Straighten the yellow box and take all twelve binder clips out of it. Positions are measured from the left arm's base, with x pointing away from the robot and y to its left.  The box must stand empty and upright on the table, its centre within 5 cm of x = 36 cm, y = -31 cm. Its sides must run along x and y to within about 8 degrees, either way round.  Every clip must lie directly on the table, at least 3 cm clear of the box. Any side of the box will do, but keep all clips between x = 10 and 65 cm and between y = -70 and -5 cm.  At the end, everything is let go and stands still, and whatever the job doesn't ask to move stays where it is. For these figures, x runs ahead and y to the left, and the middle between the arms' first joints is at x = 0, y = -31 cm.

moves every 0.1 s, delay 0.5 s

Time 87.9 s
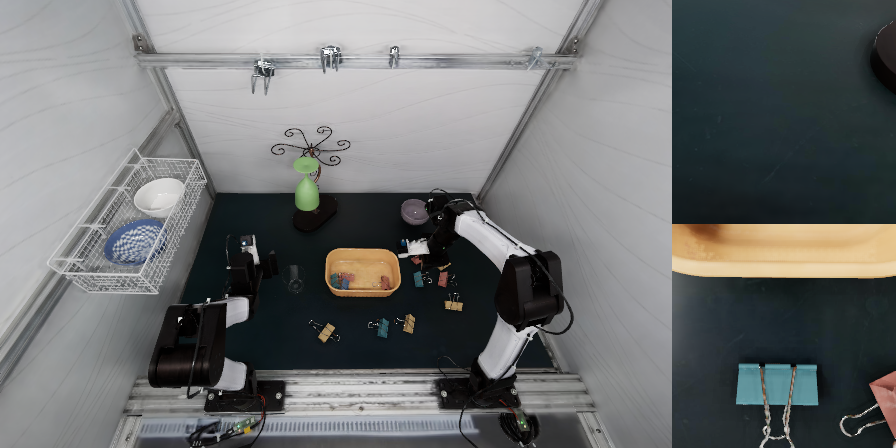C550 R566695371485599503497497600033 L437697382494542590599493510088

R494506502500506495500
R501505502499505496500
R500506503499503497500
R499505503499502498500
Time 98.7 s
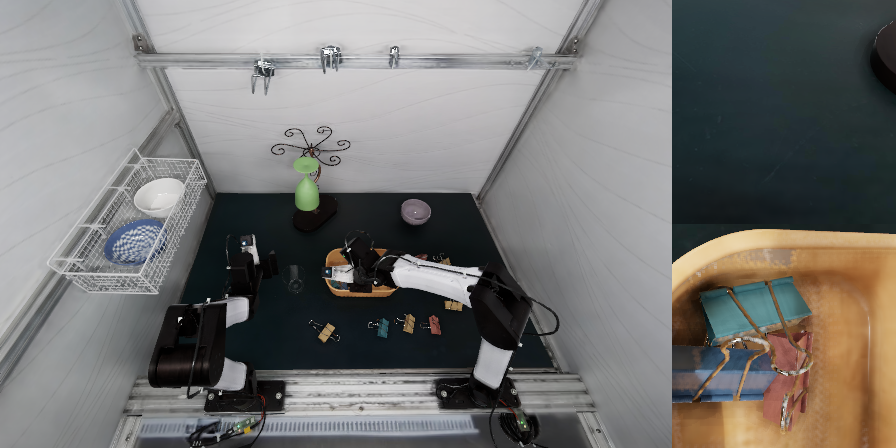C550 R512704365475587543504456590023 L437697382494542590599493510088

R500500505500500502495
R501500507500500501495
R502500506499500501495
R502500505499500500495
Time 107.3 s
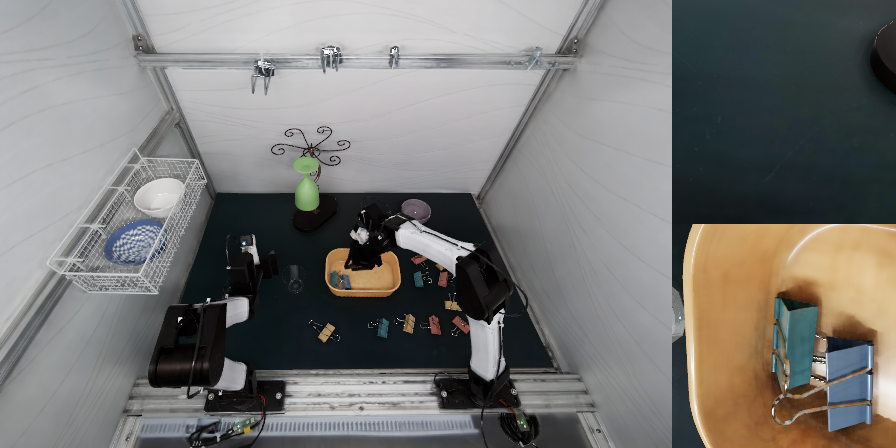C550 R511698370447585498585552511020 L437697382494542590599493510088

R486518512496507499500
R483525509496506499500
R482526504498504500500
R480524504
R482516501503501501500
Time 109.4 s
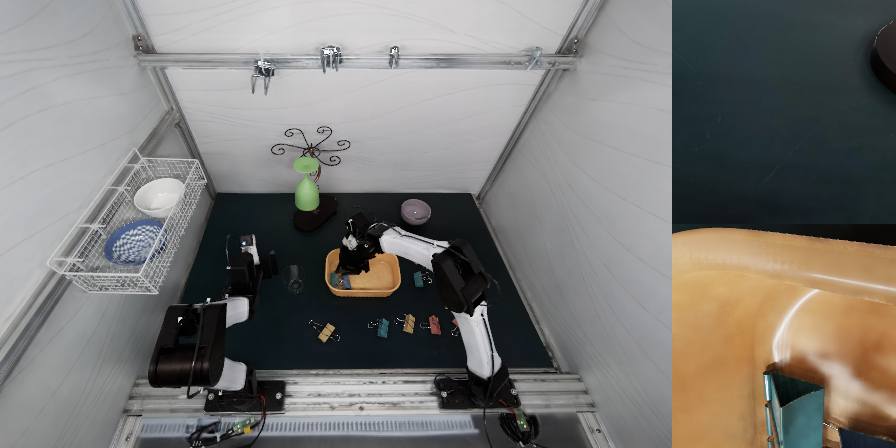C550 R503711373448585498585552502013 L437697382494542590599493510088

R502501499
R502501499
R502501499
R510481497499500499520
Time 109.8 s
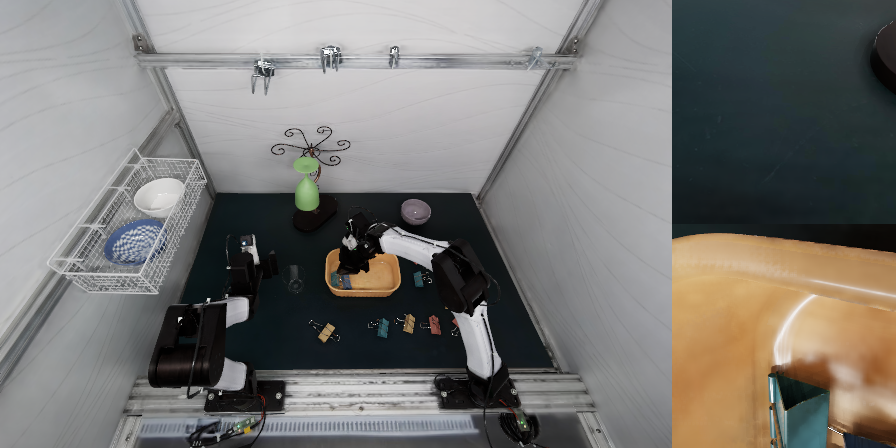C550 R503711373447585498585553502002 L437697382494542590599493510088

R518461495499500499520
R517448495507485498522
R513433500517470499509
R505442506525455500514
R504462504527445498510
R509486498525440496515
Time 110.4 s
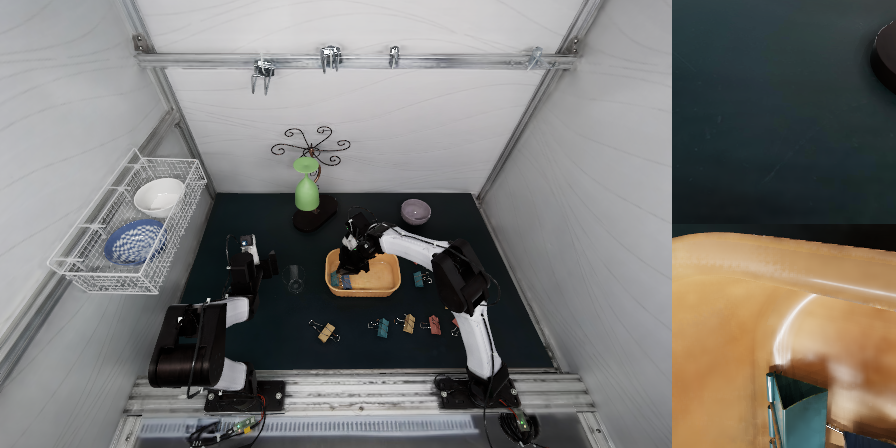C550 R504712372449586497586551501013 L437697382494542590599493510088

R512504495523437494510
R514512492520436494515
R514509493520435495510
R512503496519435499515
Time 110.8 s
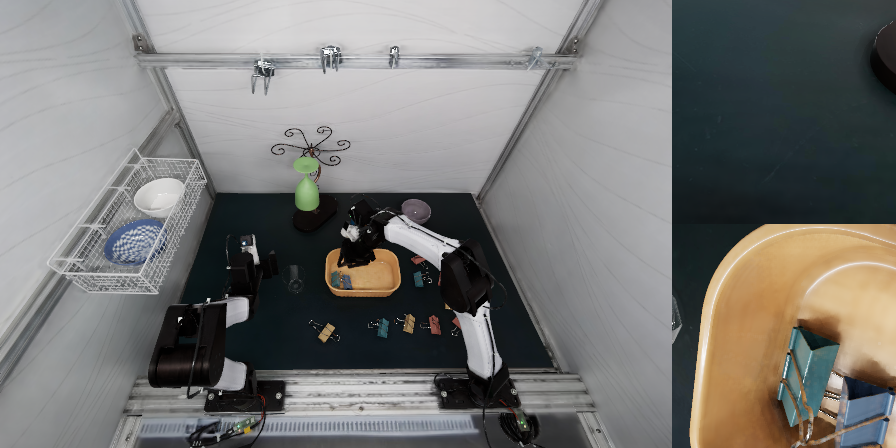C550 R507698373452588496583547530034 L437697382494542590599493510088

R511500497518435501510
R510500496514444501510
R511501495510453501505
R509499494506469501500
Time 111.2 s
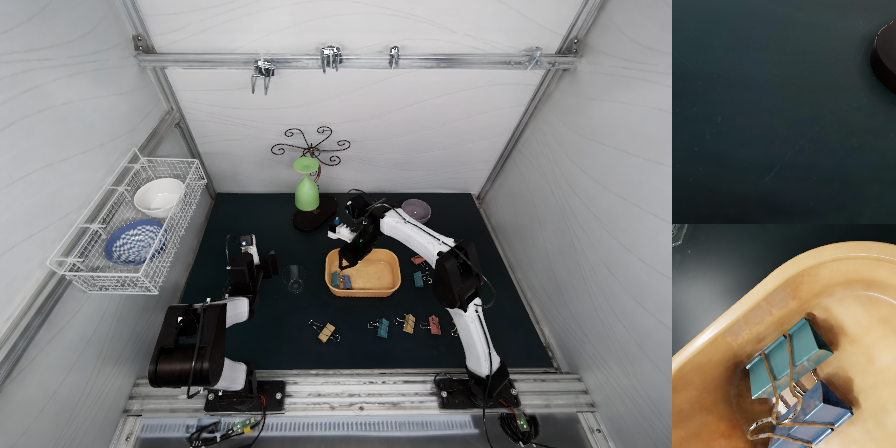C550 R508698373459591490557533575051 L437697382494542590599493510088

R506497496503481501500
R504496497501490501500
R502495498500495501500
R502495499499497501500
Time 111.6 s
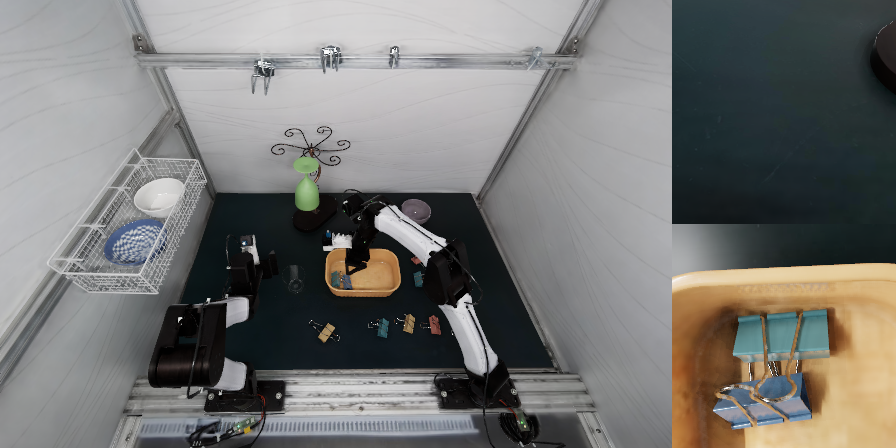C550 R510700374468593485503517599067 L437697382494542590599493510088

R501495499
R501496499
R500498498
R500500498
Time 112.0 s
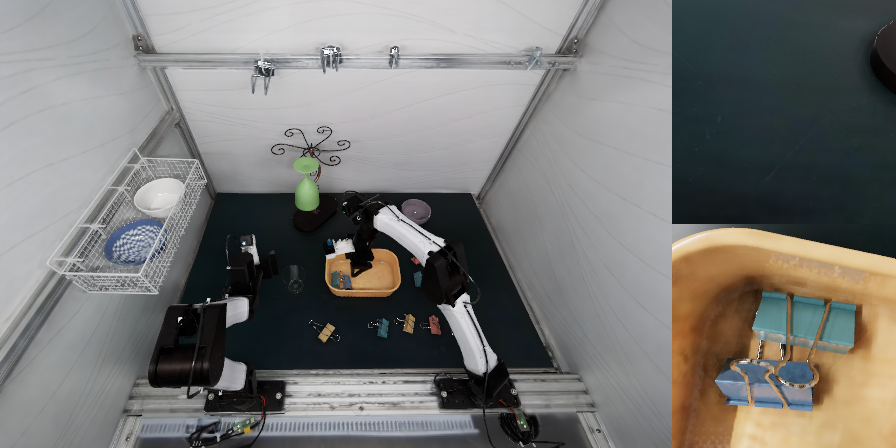C550 R512701372472594483478511597069 L437697382494542590599493510088

R498500498
R498500499
R498499500
R498499500
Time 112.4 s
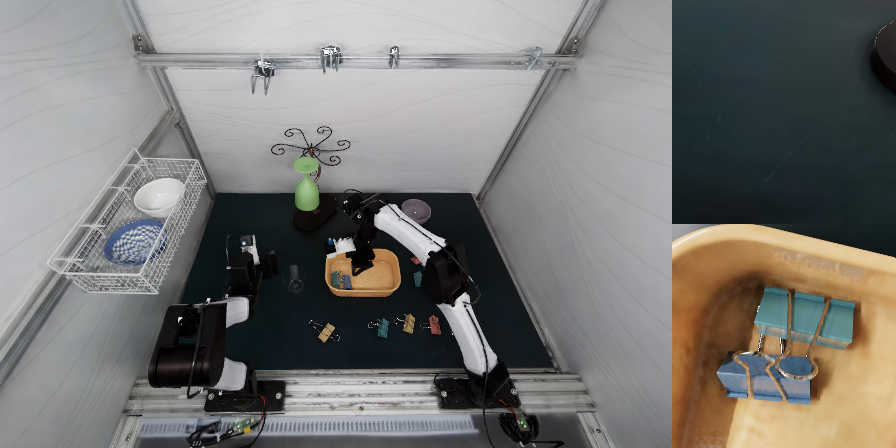C550 R513700373472594483476511597069 L437697382494542590599493510088

hold
hold
hold
hold
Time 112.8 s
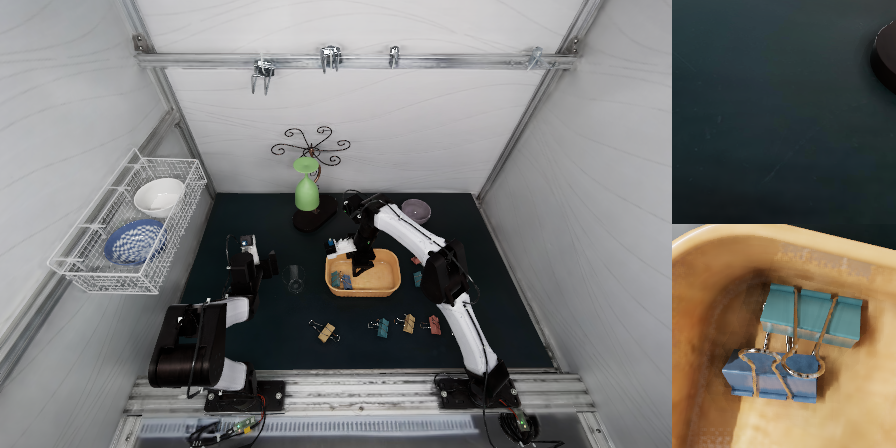C550 R513700372472594481476512596069 L437697382494542590599493510088

R497512498500501500500
R494524496500502499500
R490539492
R486542492501503500500
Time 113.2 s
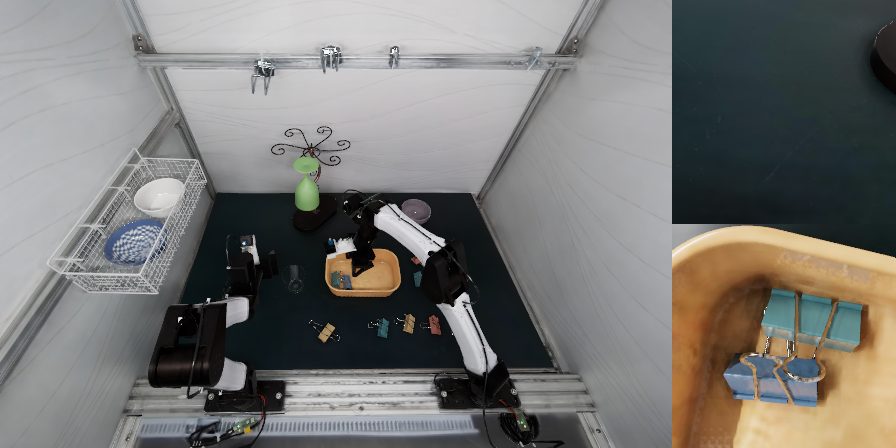C550 R513700372472594481476512596069 L437697382494542590599493510088

R484534494503502502500
R484524496505502503500
R487513499505501503500
R491506500505501503500
R493501501504501502500
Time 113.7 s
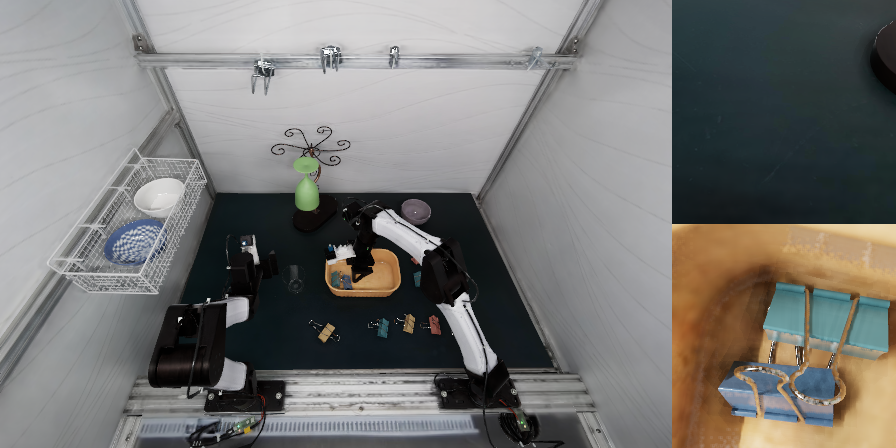C550 R513709370474594478478517596069 L437697382494542590599493510088

R495501498503500501500
R496501498503500501495
R497502496502500500495
R497502496502500500495
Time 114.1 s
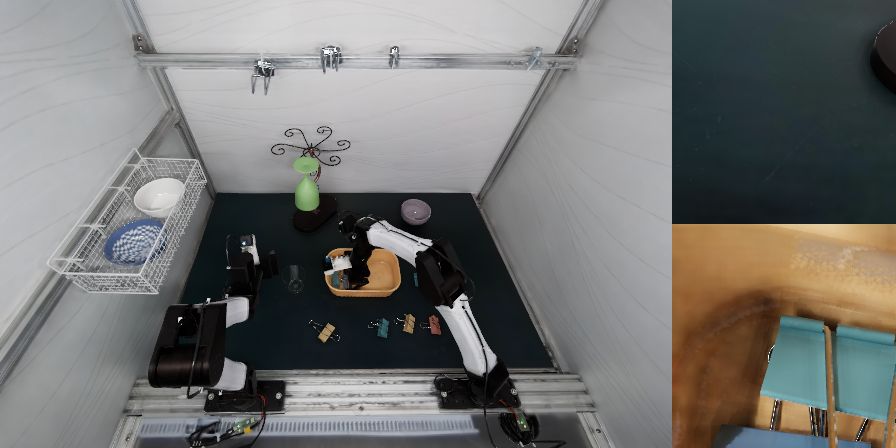C550 R511718368473594478479516596069 L437697382494542590599493510088

R498501495501500499495
R498501494501500499495
R499501494501500499495
R499501494501500499495
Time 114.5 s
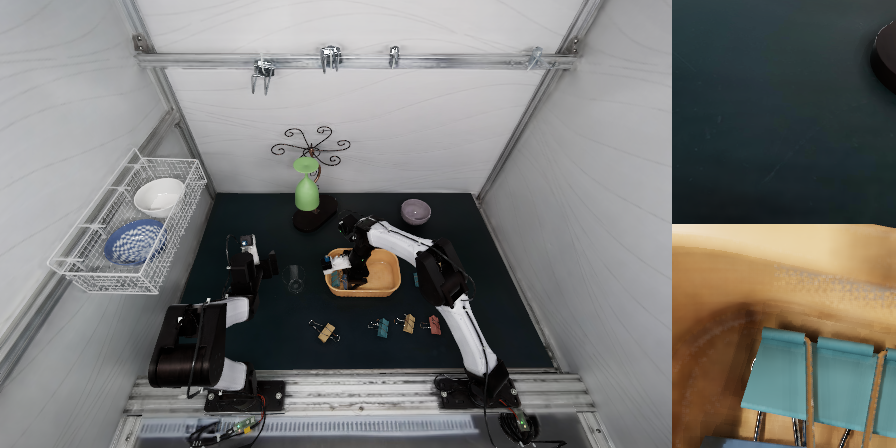C550 R510719368471594480479514597068 L437697382494542590599493510088

R500500493500500498495
R500500494500500498495
R502500496500500498495
R504500498500500498495
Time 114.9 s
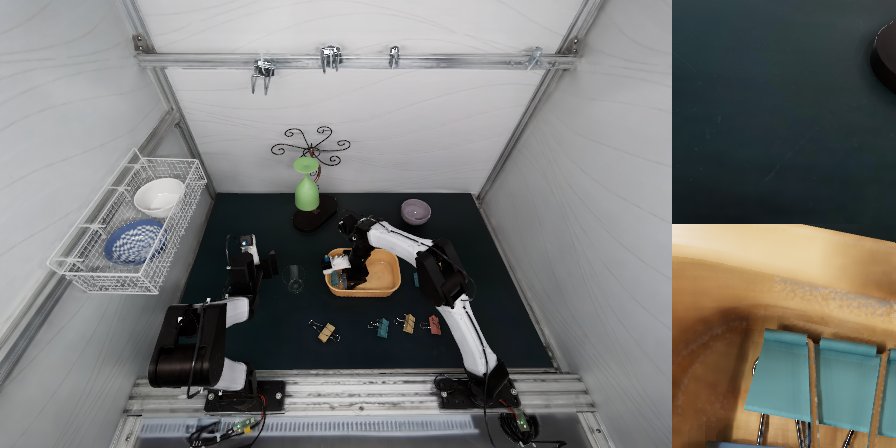C550 R509719369470594481479513597060 L437697382494542590599493510088

R504500500500500498495
R504500500500500499495
R504500500500500499508
R503500500
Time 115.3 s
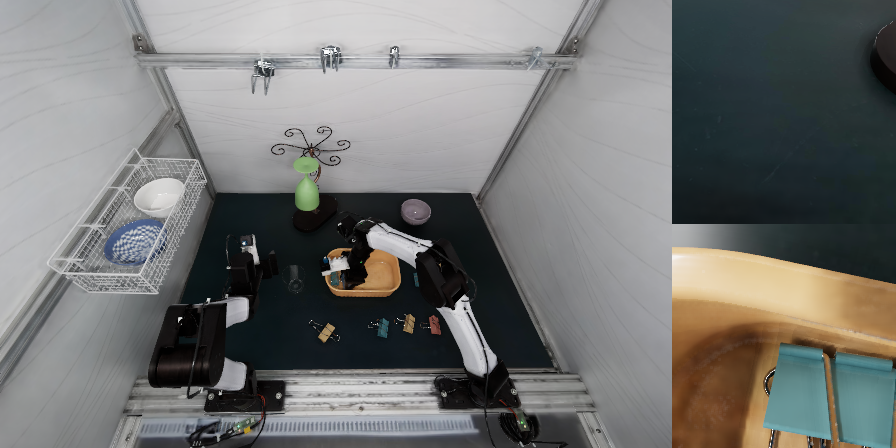C550 R508719368470594482479512597054 L437697382494542590599493510088

R503500501
R503500501
R502500501
R502500501
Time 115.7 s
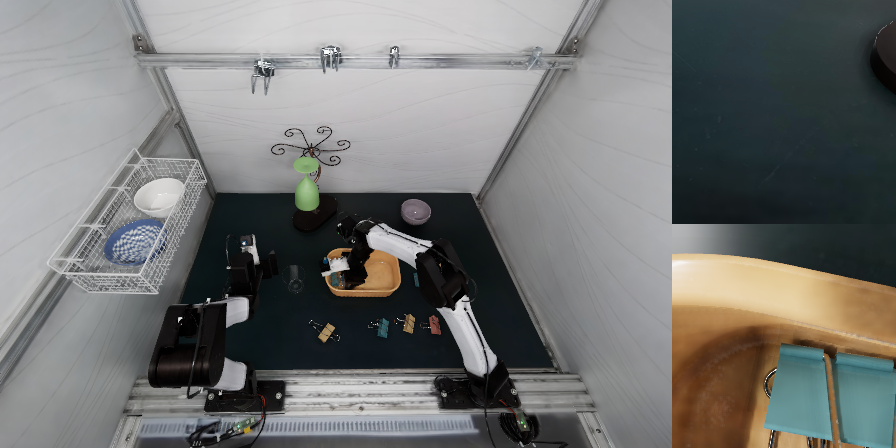C550 R508719367470594482479512597053 L437697382494542590599493510088

R502500501
R502500500
hold
R503488494500500499490
R504477488
R503461488
R497446493501500503490
R507432496504500506490
R520424498506500507490
R546441494506500507490
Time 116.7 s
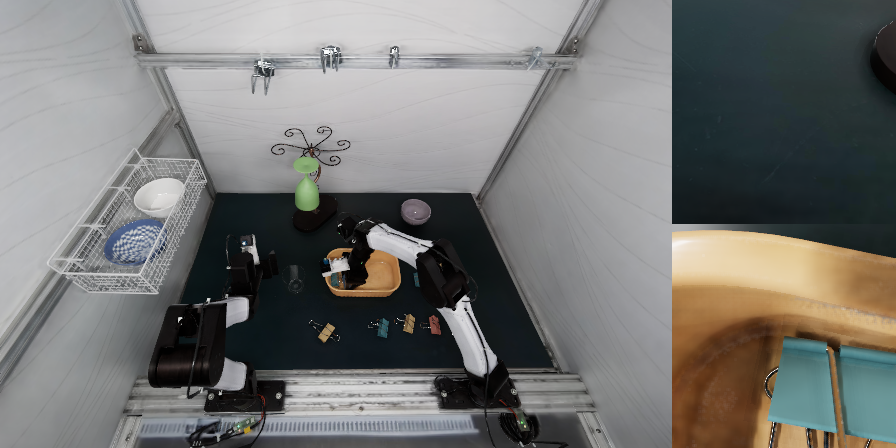C550 R510719366473594481479514597053 L437697382494542590599493510088

R565464493507500506490
R579487491506499505490
R576495495508498506490
R571494499512496508490
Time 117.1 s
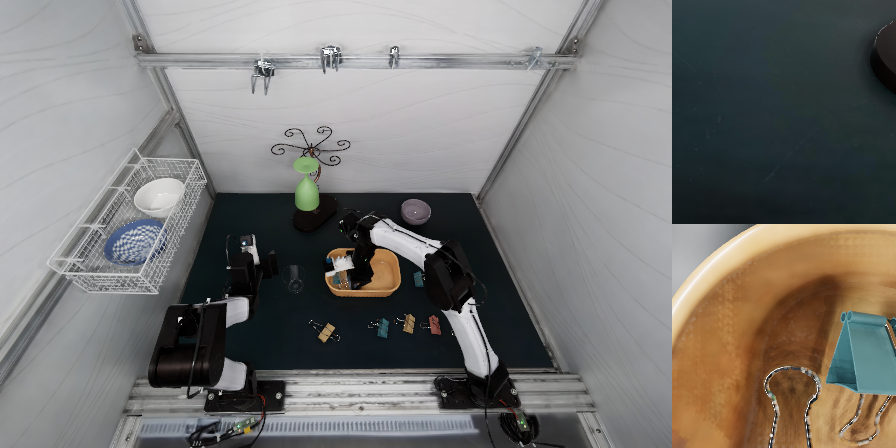C550 R514708362477595479480516597053 L437697382494542590599493510088

R570492500514495508490
R568500502515494508490
R567510503514493507490
R547535508513492505490
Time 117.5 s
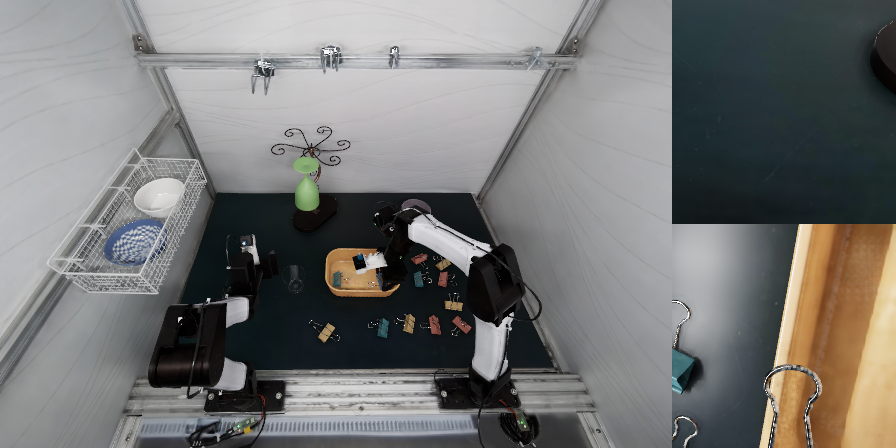C550 R539697355477595479484517597053 L437697382494542590599493510088

R528553513512492505490
R507553517512492504490
R498545522512494504490
R496531525512496504490
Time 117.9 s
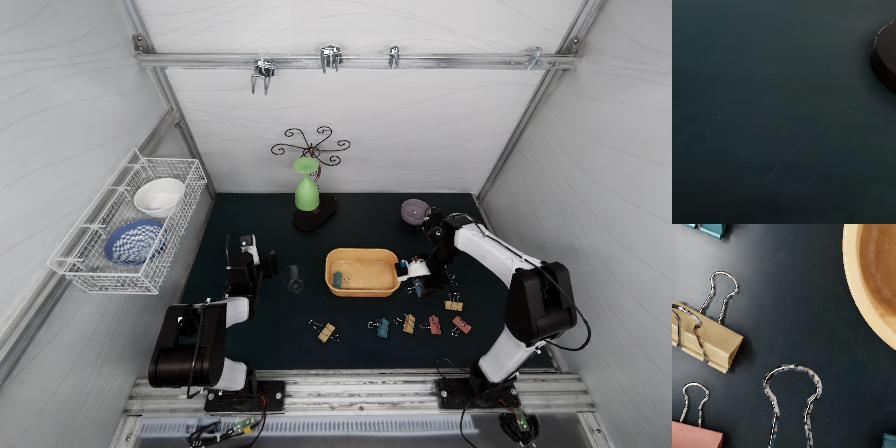C550 R566698350474595484486513598053 L437697382494542590599493510088

R496521523512498504490
R496512520510499504514
R497507516508499504514
R497503516507499504511
